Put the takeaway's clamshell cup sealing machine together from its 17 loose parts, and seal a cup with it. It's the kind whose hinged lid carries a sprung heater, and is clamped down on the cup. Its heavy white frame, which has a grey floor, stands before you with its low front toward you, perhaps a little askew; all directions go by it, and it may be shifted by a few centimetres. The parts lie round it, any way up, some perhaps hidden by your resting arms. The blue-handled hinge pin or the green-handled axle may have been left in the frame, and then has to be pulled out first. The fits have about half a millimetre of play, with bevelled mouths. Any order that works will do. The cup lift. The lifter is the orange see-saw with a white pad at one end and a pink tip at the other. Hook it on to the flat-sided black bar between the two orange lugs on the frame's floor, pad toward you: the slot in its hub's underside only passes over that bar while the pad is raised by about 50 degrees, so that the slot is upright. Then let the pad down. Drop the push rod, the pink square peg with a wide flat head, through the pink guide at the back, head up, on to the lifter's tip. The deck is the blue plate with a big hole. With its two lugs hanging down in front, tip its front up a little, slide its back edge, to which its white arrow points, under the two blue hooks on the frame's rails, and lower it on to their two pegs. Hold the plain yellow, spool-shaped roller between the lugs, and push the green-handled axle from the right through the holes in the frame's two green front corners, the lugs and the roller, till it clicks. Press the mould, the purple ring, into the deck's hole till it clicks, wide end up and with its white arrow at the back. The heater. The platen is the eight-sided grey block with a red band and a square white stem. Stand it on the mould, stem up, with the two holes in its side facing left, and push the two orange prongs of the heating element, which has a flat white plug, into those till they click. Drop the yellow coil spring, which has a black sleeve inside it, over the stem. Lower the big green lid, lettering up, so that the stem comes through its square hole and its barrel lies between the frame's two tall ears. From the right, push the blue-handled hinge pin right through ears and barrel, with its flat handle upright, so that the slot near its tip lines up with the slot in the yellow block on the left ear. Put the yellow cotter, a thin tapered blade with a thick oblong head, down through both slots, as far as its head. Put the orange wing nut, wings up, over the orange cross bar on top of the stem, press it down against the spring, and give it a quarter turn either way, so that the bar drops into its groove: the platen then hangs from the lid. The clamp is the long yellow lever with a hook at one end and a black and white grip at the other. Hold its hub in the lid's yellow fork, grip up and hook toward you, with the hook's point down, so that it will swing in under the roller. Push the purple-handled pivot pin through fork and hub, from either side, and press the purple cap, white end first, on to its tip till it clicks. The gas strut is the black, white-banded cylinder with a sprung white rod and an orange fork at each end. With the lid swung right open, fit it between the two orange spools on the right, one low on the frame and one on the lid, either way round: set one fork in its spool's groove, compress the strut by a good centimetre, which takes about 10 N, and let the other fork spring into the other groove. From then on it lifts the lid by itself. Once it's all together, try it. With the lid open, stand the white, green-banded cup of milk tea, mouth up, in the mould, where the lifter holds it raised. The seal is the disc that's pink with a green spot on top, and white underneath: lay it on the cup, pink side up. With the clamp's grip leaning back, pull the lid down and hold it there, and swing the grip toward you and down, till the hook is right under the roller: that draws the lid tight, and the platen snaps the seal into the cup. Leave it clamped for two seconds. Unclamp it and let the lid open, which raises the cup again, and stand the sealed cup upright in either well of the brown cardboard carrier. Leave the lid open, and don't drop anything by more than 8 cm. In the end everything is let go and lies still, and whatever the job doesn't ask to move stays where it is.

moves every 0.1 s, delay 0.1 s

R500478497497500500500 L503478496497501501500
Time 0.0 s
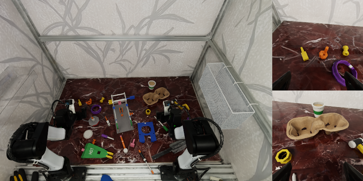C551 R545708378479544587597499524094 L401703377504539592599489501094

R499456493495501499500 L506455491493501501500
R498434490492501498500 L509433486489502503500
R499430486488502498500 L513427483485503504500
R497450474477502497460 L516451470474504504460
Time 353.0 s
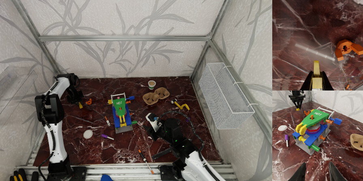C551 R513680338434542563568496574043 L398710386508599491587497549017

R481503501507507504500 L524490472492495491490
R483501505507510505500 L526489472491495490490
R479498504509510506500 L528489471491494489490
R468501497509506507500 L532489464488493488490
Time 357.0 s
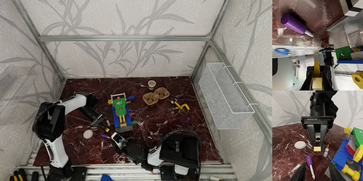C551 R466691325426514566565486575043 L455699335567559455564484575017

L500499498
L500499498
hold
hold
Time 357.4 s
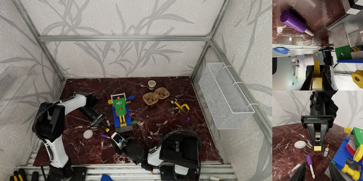C551 R467691325426514566565486575043 L456698334567559455564485575017

hold
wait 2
R493503506502500501500
R487505511504500502500
R483503514506500503500
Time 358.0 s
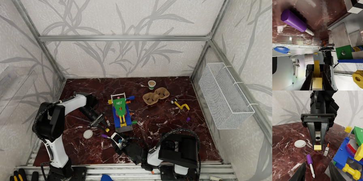C551 R466692325426515566564485575043 L456698334567559454564485575017

R487491511506500506500
R488482509506500509500
R488481508505500509500
R488486509504500508500
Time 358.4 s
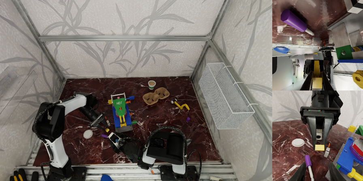C551 R462697328427514566564481575043 L456698334567559454564485575017

R490489509504500506500
R493489507503500506500
R493488506503500505500
R492488507502500505500
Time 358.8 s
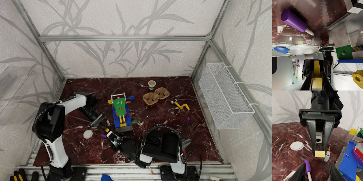C551 R460697330426512567564481574043 L456698334567559454564485575017

R491489508502500505500
R494491506502500504500
R496493503501500503500
R498492502501499504500
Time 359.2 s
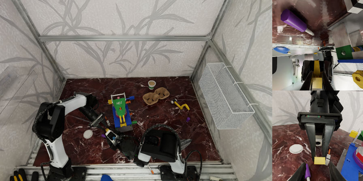C551 R458696332426510567565481574043 L456698334567559454564485575017

R498492502501500504500
R498492502501500504500
R498492502501500504500
R499492502501500503500
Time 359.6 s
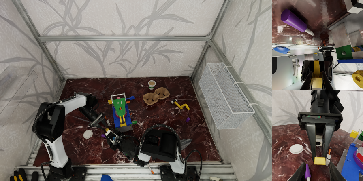C551 R458696332426510567564481574043 L456698334567559454564485575017

R499494501
R499496501
R499497500
hold
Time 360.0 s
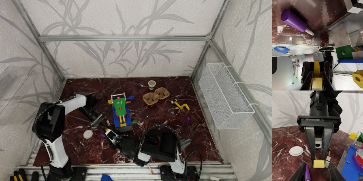C551 R457694332426508567565482574043 L456698334567559454564485575017

hold
R501500500500500500460
R501500500500500500460
R500500500500500500480
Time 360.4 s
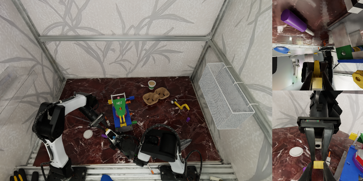C551 R457694332426507567565482574019 L455698334567559454564485575017

R500500499500500500484
R500500499500500500484
R500500499500500500484
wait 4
L500500501500500499514
L500500501500500499512
L500500501500500499510
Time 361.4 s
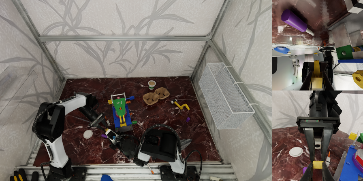C551 R457694332426507567565482574017 L455698334567559454564485575023

hold
L493495505
L487489509
R501492507495505498490 L483484513501501500500
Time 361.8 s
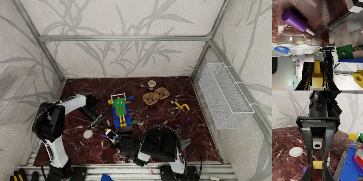C551 R457694332426507567565482574017 L455697334567558454564485575028

R501483513489510497490 L480483515503501501500
R500473523486513496490 L482489510507504503500
R500469531484515496490 L484495505510507504500
R504486530484514492490 L486498503512508504500
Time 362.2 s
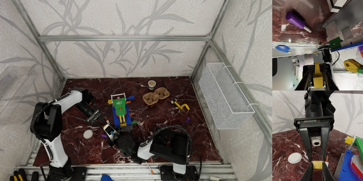C551 R455684336430510571570489571017 L451692338568560457564480574028

R508500534483514488490 L486496504516508504500
R512497541484516489490 L485496503517509505500
R515491547485518489490 L485495500517509506500
R519487553486520490490 L485495496515510507500
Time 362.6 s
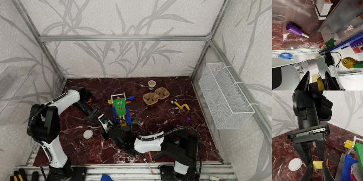C551 R451679341434524572573495569017 L449691343566567466567468567028

R524483559487522491490 L485495490513511507500
R527480564488524493490 L486495484510512507500
R528478571489527494490 L486496479508512508500
R530483565495526495490 L488499472500511508500
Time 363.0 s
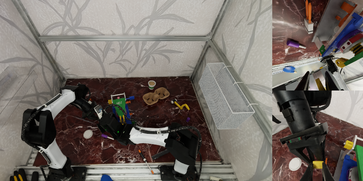C551 R448675348440542568575499566017 L445689350563576483570454555028

R532481570496528496490 L488500465498512507500
R535483563501526497490 L492501457491511506500
R534478568502527497490 L492499456492511505500
R535477563506525499490 L496498453488510504500
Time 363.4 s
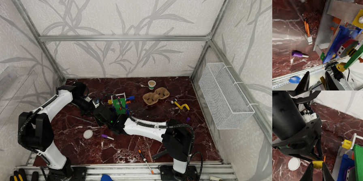C551 R447675354448555565579501562017 L442689355557582494575451545028

R531472572503528499490 L495496454492511503500
R519481555494523497490 L491492481507511503500
R504494528491514495490 L491493497513508502500
R507512517485513492490 L488493505519509503500
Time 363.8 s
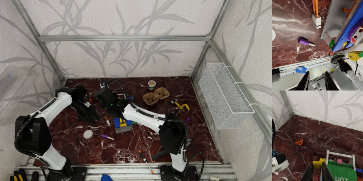C551 R453663377464550579592503540017 L442688342555582482580455540028

R514526514480515488490 L484496510522509504500
R513532511482514489490 L481496514526510505500
R518538505485513490490 L479494518529510506500
R522544495488509489490 L479493520531511506500
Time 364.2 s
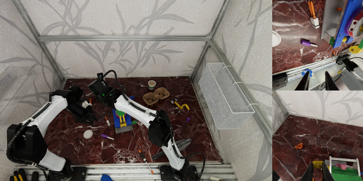C551 R450664383473560576595505530017 L439685341553585491583451526028

R517538494492506492490 L479493521531511506500
R513528496495504494490 L479493522532511506500
R512522497497504495490 L479493523532511506500
R509509500499503497490 L479491524533511507500
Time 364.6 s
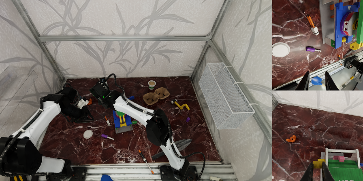C551 R453674382480567572596501527017 L434683342550586507586449506028

R508505500499503498490 L480490525533511507500
R508503500499503498490 L480489525534512507500
R508504500499503497490 L480488525534512507500
R508503500499503497490 L481487526534512507500
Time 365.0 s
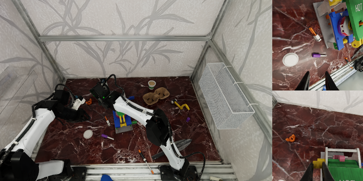C551 R453675382480567571596501526017 L430681343549584521587452488028

R507504500499502497490 L484485526535512506500
R506504499499501497490 L486484525535513505500
R504503499 L488483524534512505500
R502503499 L492484523529510504500
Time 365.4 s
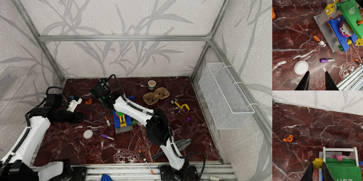C551 R454675382482567572597500524017 L424680345548579537587461470028

R501502499 L493483522528510504500
L492483522529510504500
L492483521527509504500
L493482520530510504500
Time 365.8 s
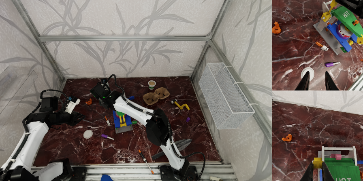C551 R455675382483568572597499524017 L422679347550572548584471455028

L493481520532511505500
L493482519535511505500
L495480519536512506500
L496479518530510505500
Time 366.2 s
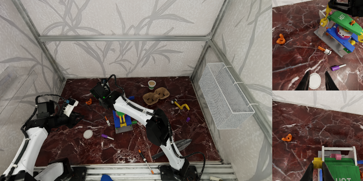C551 R455675382483568572597499524017 L420679348554562557581482444028

L497478518524507504500
L497480517518504504500
L497484514514503503500
L496486513512502503500
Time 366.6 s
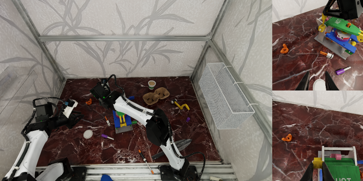C551 R455675382483568572597499524017 L420678349556555562578490438028

L496487512512501503500
L496488511510501503500
L497491509508500502500
L498493507505500502500
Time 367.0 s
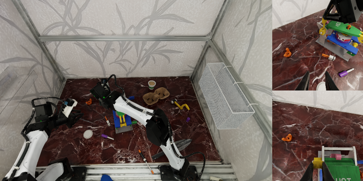C551 R455675382483568572597499524017 L420676351556552564577496436028

L498495504503500501500
L499498502
hold
hold
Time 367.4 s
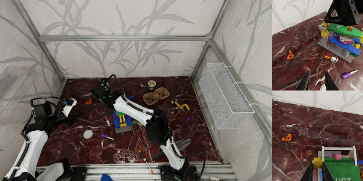C551 R455675382483568572597499524017 L419674352556550566577499436028

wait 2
R500502500500501501490
R501505500
R501507500501501502490
R501505500502501503490
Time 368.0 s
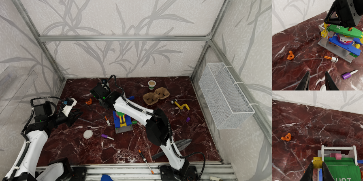C551 R455676382484568571597498524017 L419674353556550566577500436028

R501506500501501503490
R501502498
R500496498
R501496498
